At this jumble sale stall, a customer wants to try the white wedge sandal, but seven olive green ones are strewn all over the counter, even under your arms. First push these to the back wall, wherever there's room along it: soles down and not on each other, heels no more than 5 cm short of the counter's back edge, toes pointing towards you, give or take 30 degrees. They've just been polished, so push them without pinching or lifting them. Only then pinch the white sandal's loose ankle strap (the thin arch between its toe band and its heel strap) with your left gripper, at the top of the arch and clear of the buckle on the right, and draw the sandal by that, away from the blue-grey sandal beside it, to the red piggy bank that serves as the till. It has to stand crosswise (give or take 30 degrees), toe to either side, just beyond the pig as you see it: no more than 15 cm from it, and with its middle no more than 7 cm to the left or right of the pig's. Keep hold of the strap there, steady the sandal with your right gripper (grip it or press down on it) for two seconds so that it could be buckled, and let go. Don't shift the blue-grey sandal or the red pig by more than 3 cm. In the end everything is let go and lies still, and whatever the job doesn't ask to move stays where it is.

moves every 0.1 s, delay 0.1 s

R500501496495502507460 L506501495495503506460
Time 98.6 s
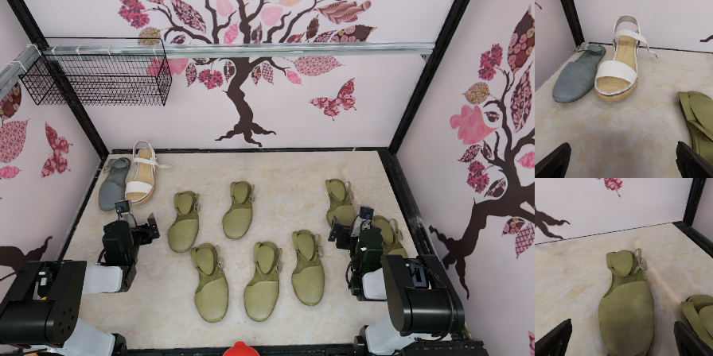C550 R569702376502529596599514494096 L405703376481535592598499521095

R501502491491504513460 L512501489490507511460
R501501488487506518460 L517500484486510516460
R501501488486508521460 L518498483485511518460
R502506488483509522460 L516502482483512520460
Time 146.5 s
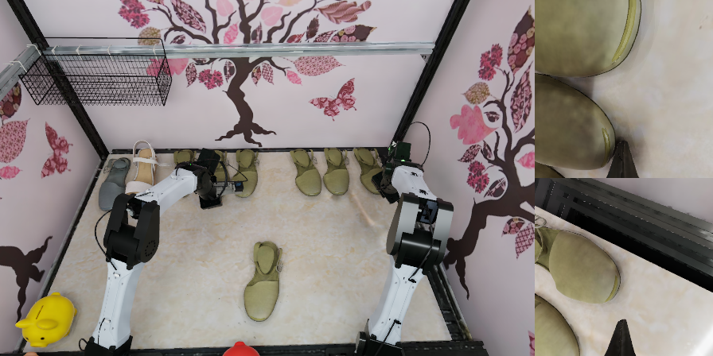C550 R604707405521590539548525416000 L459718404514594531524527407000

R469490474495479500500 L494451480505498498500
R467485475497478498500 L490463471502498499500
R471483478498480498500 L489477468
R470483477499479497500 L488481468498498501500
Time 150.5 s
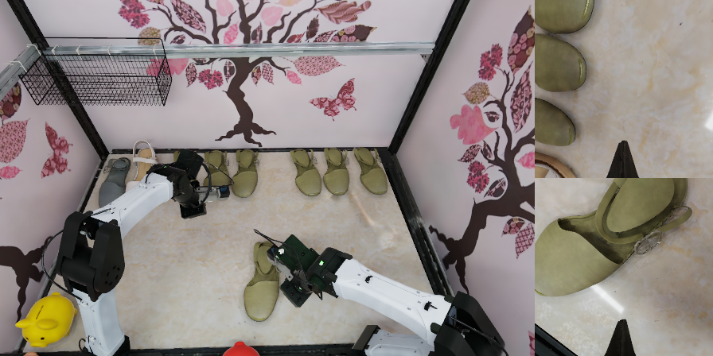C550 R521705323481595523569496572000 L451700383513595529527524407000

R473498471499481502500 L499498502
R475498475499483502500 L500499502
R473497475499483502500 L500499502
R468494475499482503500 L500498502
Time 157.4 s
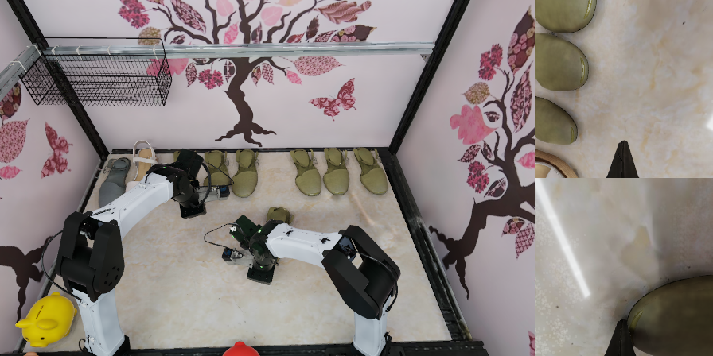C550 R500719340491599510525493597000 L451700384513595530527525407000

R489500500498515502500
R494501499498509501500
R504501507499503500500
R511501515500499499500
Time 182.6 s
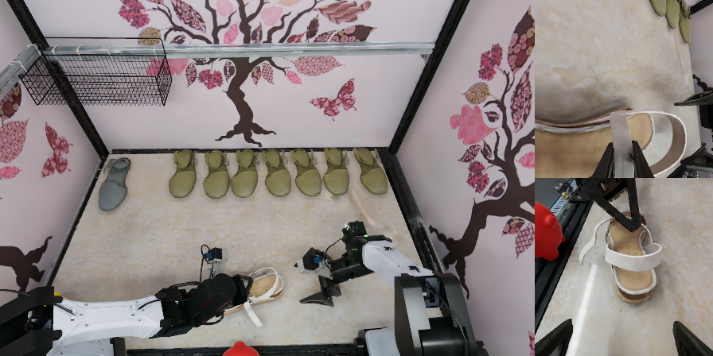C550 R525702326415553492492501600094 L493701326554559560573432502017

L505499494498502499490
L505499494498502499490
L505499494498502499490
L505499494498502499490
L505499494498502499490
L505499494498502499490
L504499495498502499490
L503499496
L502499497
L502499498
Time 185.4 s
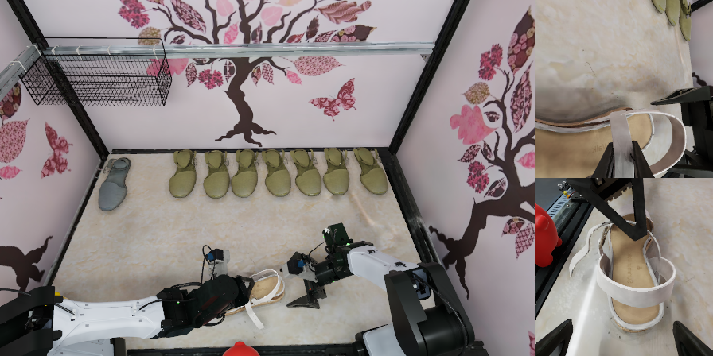C550 R516707324416552487486502599094 L494701325554560559573432502017

R490509508
R491509508502503499500
R491510506
R494509506
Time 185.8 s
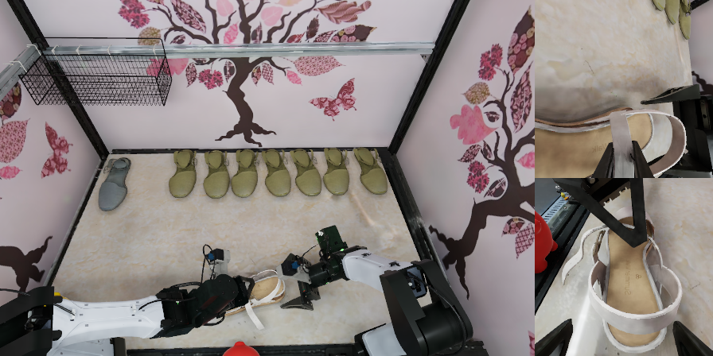C550 R512709324415551487486503599094 L495701324555560558573431502017

R494508508501502498500
R494509507501502498500
R493510505
R493510505501502498500
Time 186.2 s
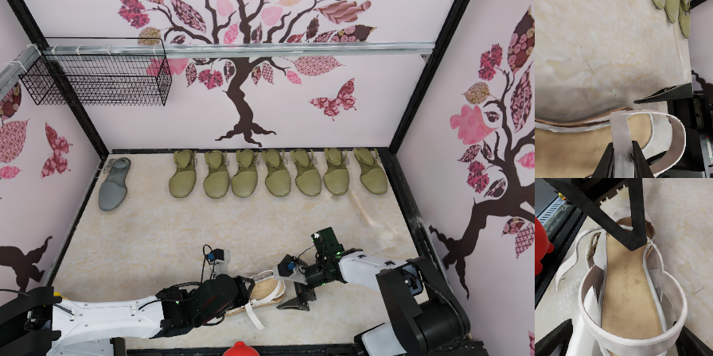C550 R510710324415551487486503599094 L495701324556560558572431501017

R495508506502502498500
R497506507502502498500
R499505507502502498500
R500505507502502498500
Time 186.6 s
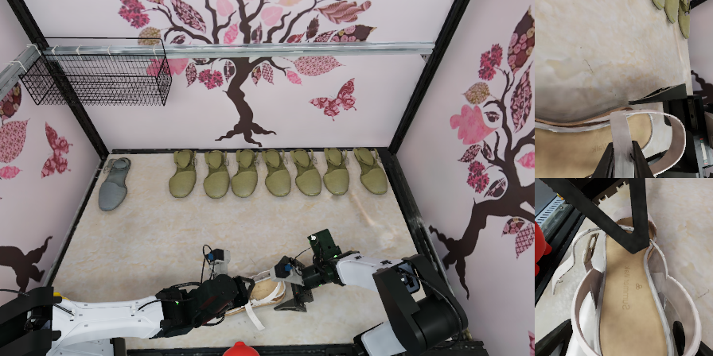C550 R508711324415551487487503599094 L495701324556560558572431501017

R501505506502502498500
R501506505502502498500
R501506505
R501505505
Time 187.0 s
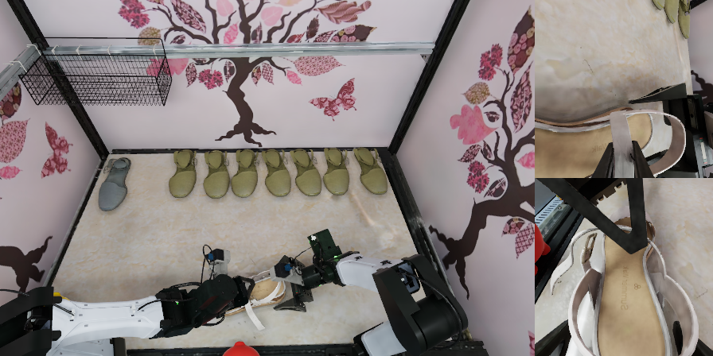C550 R508712324415551487487503599094 L495701324556560558572431501017

R500504506
R500504506
R500504506
R500504505
R500504505
R500504505
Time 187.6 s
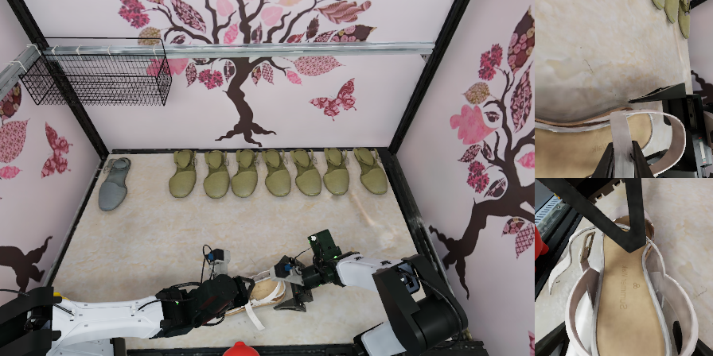C550 R508712324415551488488502599094 L495701324556560558572431501017

R501504504
R501504504
R501503503
R501503503
R501503504
R501503503
R501503503
R501503503
R501503503
R501503503
R500503503
R500502503
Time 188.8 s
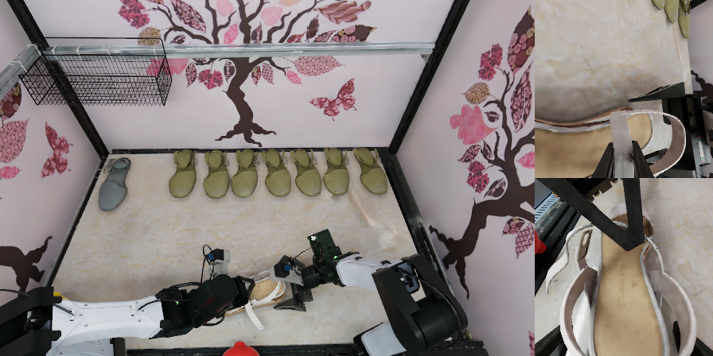C550 R508712325415552489488502599094 L495701324556560558572431501017

R500502502
hold
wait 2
R500500500500500500495
R500500498500500500495
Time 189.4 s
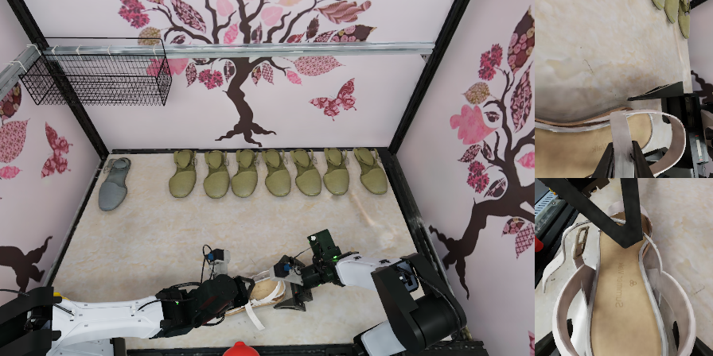C550 R509713325416553489488501599094 L495701324556560558572431501017

R500500498500500500490
R500500498500500500490
R500499499500500500490
R499498499500500500490
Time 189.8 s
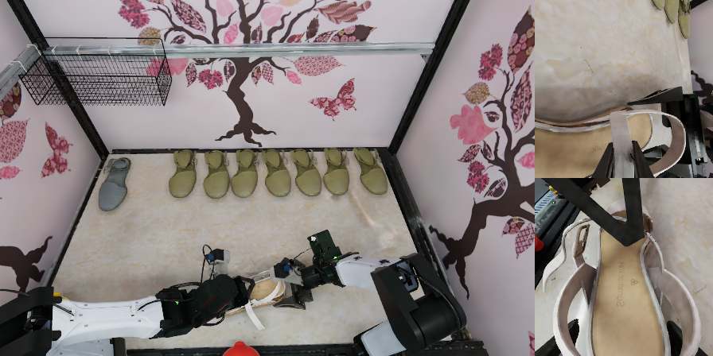C550 R509713325416553489489502599081 L495701324556560558572431501017

R500498499500500500490
R500498499500500500490
R500498500500500500490
R500498500500500500490
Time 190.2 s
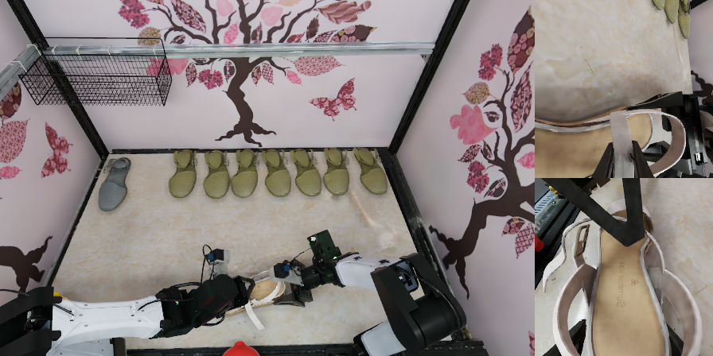C550 R509713325416553490489501599065 L495701324556560558572431501017

R500498498500500501490
R500498498499499501490
R500498498499499501495
R500498498499499501495
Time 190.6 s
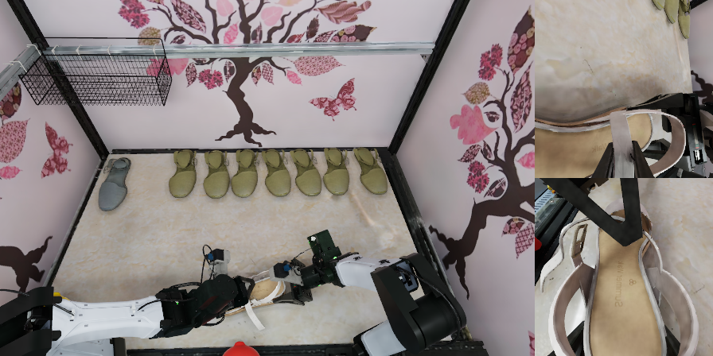C550 R509713325416553490489501599063 L495701324556560558572431502017

R500498498499500500495
R500498498499500500505
R500498498
R500498498
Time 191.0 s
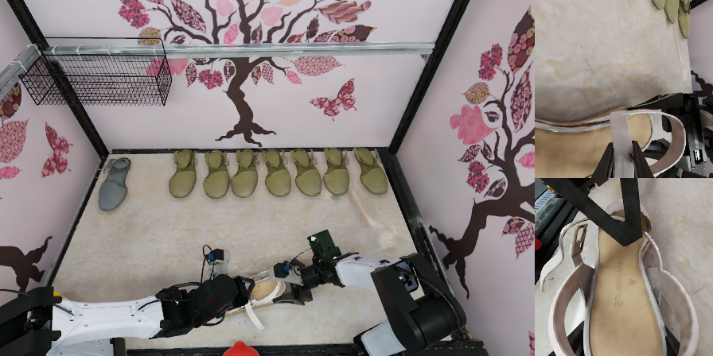C550 R509713325416553490489501599063 L495701324556560558572431502017

R500498498
R500498498
R500498498
R500498498
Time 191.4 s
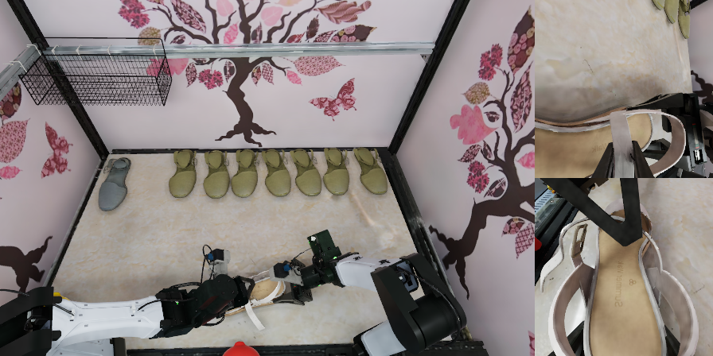C550 R509713325416553490489501599063 L495701324556560558572431501017

R500498498
R499499499
hold
hold
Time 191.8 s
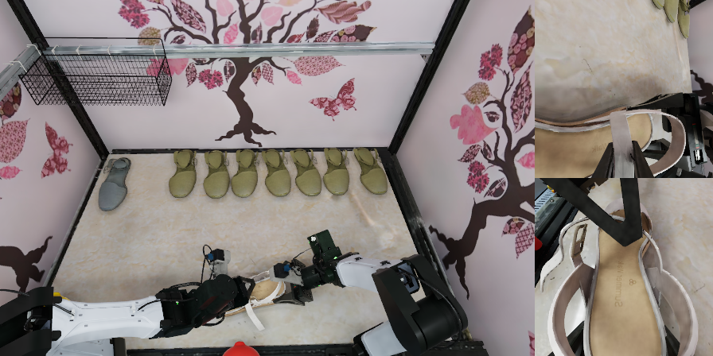C550 R509713325416554490489501599063 L495701324556559558572431501017

R499499499
R499499499
hold
hold
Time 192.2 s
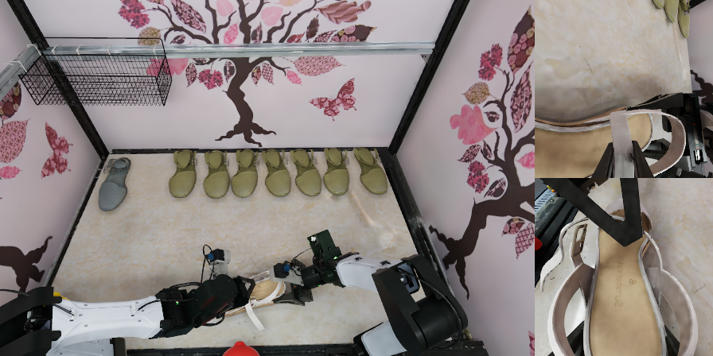C550 R509713325416554490489501599063 L495701324556559557572431501017

R499499499
hold
hold
hold
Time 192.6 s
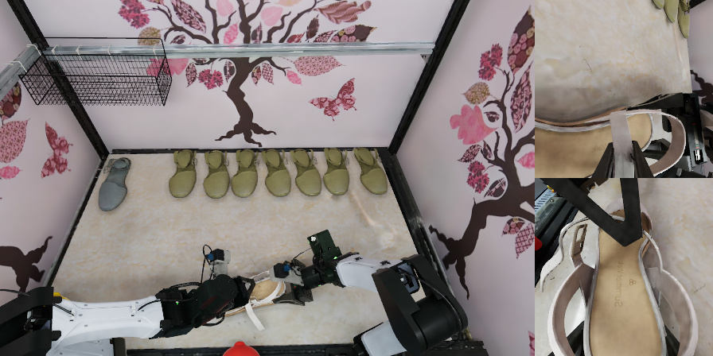C550 R509713325416554490489501599063 L495701324556559557572431501017

hold
hold
hold
hold
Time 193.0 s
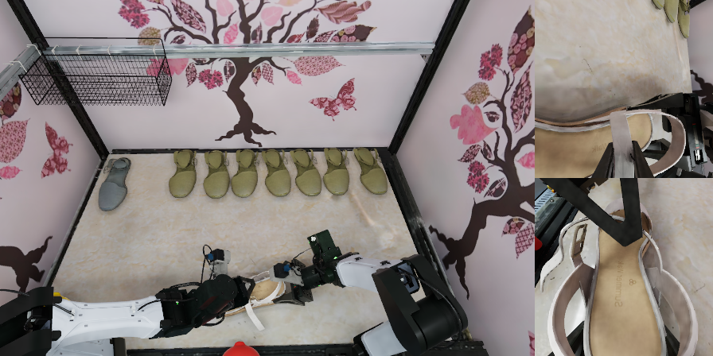C550 R509713325416554490489501599063 L495701324556559557572431501017

R499499499500499501533 L499500501501499501540
R499499499500499501533 L499500501501499501540
R500500500500500501520 L500499501501499501540
R501501502 L505492502502500498540
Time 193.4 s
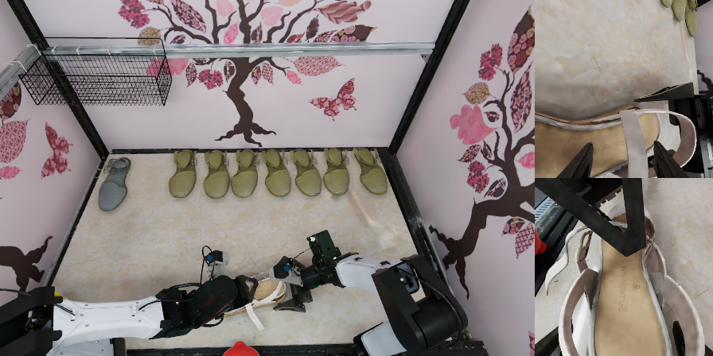C550 R508712324415552488488502599094 L493703323553562557574433504058

R502502503 L508489503503501496535
R502502504 L509487503503501496516
R502503504 L509487503504501495500
R502503504503501498500 L509487503504501495500
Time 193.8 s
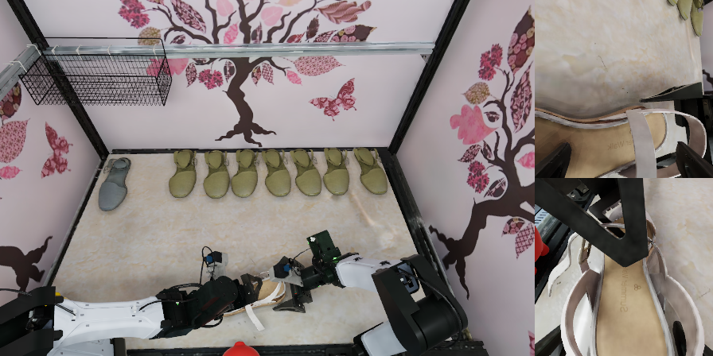C550 R508712324415551488488504599094 L492704323552564557575434505095

R502503504503501498500 L509487503503501495500
R502503504503501498500 L509487503503501495500
R503503505503501498500 L509487503503501495500
R503503505503501498500 L509487503503501495500
R503503505503501499500 L509487503504501495500
R508499505503501498500 L506482500503501495500
R514496506503501498500 L502479497503501496500
R518492506503500499500 L497474493503501496500
R521489508503500499500 L493470490503500497500
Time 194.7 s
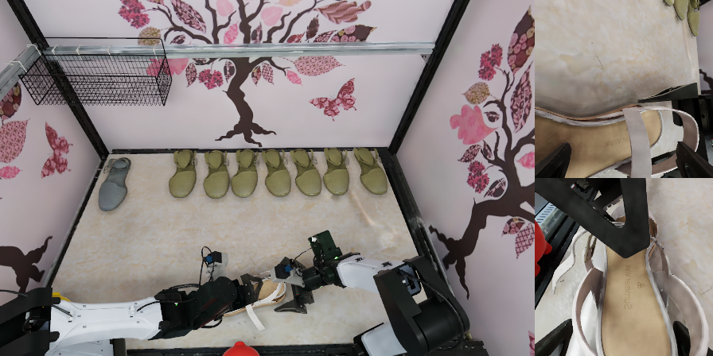C550 R510712323415552488488504599094 L492702322554562557574433503095

R520486508503499500500 L490471489502500498500
R520486506503498500500 L488474489
R519486504503498500500 L488474490
R518487502 L490474491
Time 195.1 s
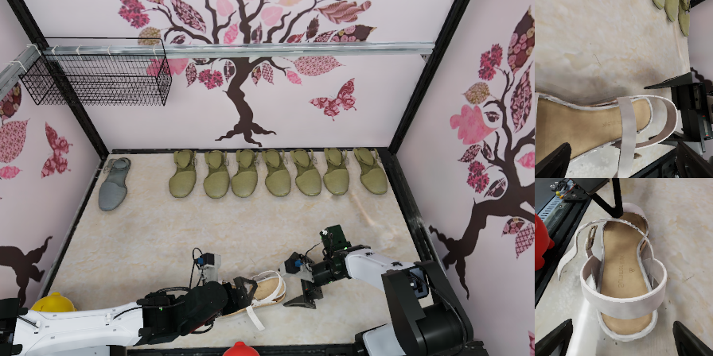C550 R516708326415552489490503599094 L489696318555561557574432502095

R514489501 L494476493
R515488502 L494475494502499498500
R517487503 L494475493502499498500
R514490503 L496480496
